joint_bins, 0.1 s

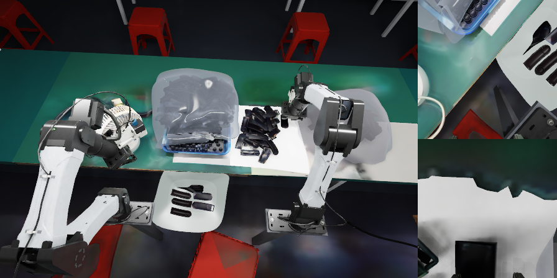R joints -3 122 88 -43 0 1, 449 -332 26, 22 -1 -98, -7 -100 0, 39. L joints 1 49 62 -87 18 47, 137 260 212, 26 -31 -91, -75 -66 0, 41. Camera -154 9 842, 50 1 -87, 5 -100 2

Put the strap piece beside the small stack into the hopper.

128 129 129 128 128 128 105 128 128 128 128 128 128 114
